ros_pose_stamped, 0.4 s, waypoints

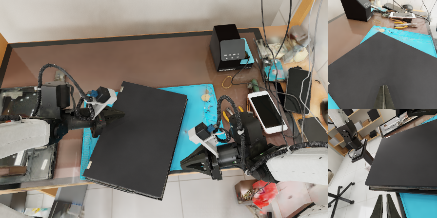R 176 -50 84, -9 94 -32, 90 -6 -44, 6. L 331 131 92, 30 -86 -42, -94 -34 4, 0. Camera -3 13 718, 49 -2 -87, -4 -100 0
right_pose: {position: {x: 0.1763, y: -0.0504, z: 0.0843}, orientation: {x: -0.672, y: -0.454, z: -0.279, w: 0.514}}
right_gripper: {position: 0.0060}
left_pose: {position: {x: 0.3307, y: 0.1309, z: 0.0924}, orientation: {x: 0.697, y: -0.473, z: 0.432, w: 0.323}}
left_gripper: {position: 0.0000}

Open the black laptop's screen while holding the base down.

right_pose: {position: {x: 0.2232, y: -0.0707, z: 0.0869}, orientation: {x: -0.748, y: -0.284, z: -0.214, w: 0.561}}
right_gripper: {position: 0.0120}
left_pose: {position: {x: 0.2573, y: 0.0938, z: 0.1088}, orientation: {x: 0.779, y: -0.336, z: 0.485, w: 0.211}}
left_gripper: {position: 0.0002}
